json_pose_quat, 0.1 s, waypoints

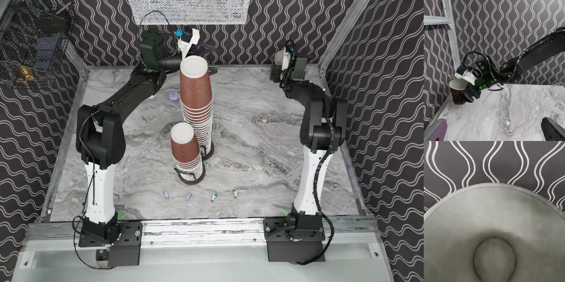R 650 -351 82, 85 -4 -53, -4 -100 2, 75. L 493 -42 299, 5 -100 -1, -100 -5 2, 90. Camera -46 -25 830, 43 -1 -90, -2 -100 0
{"right": {"position": [0.650, -0.351, 0.082], "rotation": [0.018, 0.873, -0.010, 0.487], "gripper": 0.075}, "left": {"position": [0.493, -0.042, 0.299], "rotation": [0.489, 0.522, -0.485, 0.504], "gripper": 0.090}}

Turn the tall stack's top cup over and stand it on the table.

{"right": {"position": [0.642, -0.357, 0.057], "rotation": [0.026, 0.882, -0.024, 0.469], "gripper": 0.090}, "left": {"position": [0.494, -0.044, 0.296], "rotation": [0.495, 0.524, -0.481, 0.500]}}
